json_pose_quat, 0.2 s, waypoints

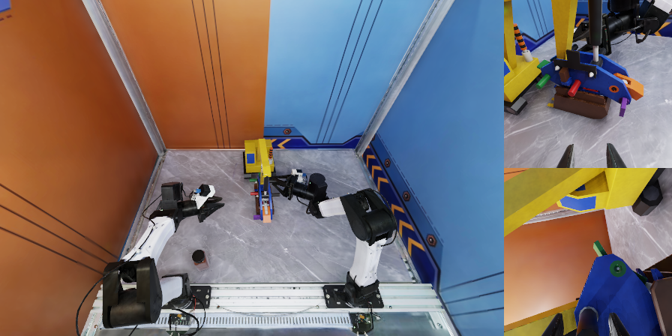R 417 -48 145, 48 87 -8, -17 0 -99, 36. L 286 177 186, 38 -88 -29, -92 -38 -6, 27. Camera -128 55 874, 65 0 -76, 0 -100 0
{"right": {"position": [0.417, -0.048, 0.145], "rotation": [0.668, -0.696, 0.236, -0.117], "gripper": 0.036}, "left": {"position": [0.286, 0.177, 0.186], "rotation": [0.313, 0.658, -0.460, 0.508], "gripper": 0.027}}

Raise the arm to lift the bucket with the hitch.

{"right": {"rotation": [0.668, -0.696, 0.237, -0.117]}, "left": {"position": [0.278, 0.176, 0.178], "rotation": [0.332, 0.665, -0.451, 0.494]}}
